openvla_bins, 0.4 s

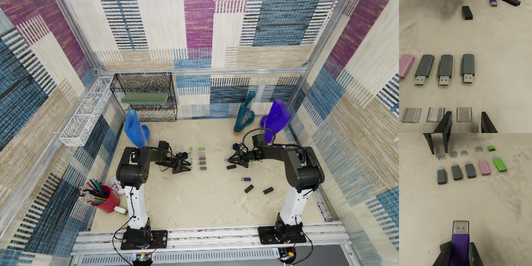R 182 154 958, -82 26 51, 18 -73 66, 19. L -61 196 973, 88 29 39, 3 76 -65, 29. Camera 896, -1 -64 -77

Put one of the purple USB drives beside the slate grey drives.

95 140 119 127 119 118 11 128 128 128 128 128 128 81
